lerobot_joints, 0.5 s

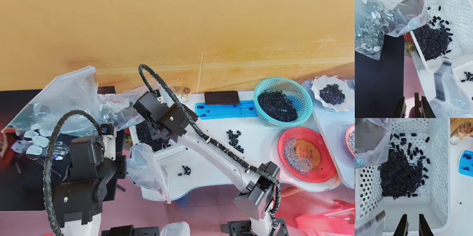R joints 47 117 120 -70 14 29, 354 88 200, 43 11 -90, 26 -97 1, 16. L joints 4 56 66 -65 5 8, 241 233 233, 56 -5 -82, -9 -100 0, 21. Camera 48 52 844, 46 -2 -89, -6 -100 -1
{"right_j1.pos": 46.6, "right_j2.pos": 117.4, "right_j3.pos": 120.1, "right_j4.pos": -70.1, "right_j5.pos": 13.5, "right_j6.pos": 29.0, "right_grip.pos": 17, "left_j1.pos": 3.7, "left_j2.pos": 56.3, "left_j3.pos": 65.8, "left_j4.pos": -65.3, "left_j5.pos": 5.0, "left_j6.pos": 7.6, "left_grip.pos": 23}

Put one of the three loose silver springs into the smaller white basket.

{"done": true}
